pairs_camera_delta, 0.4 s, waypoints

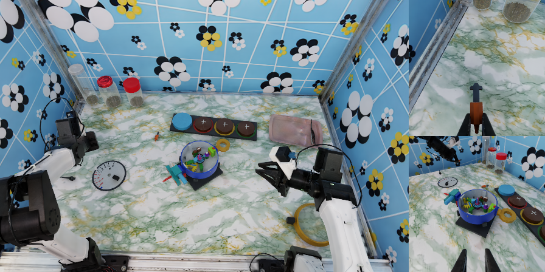R 169 98 746, -83 -19 53, 49 -72 50, 19. L -443 15 943, -23 -15 96, 94 -27 19, 12. Camera 884, 1 -56 -83

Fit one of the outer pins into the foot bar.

R: grip=-1 | L: position x=+145 y=+7 z=-58 rotation rx=-0.5 ry=+15.1 rz=+24.2 grip=-12
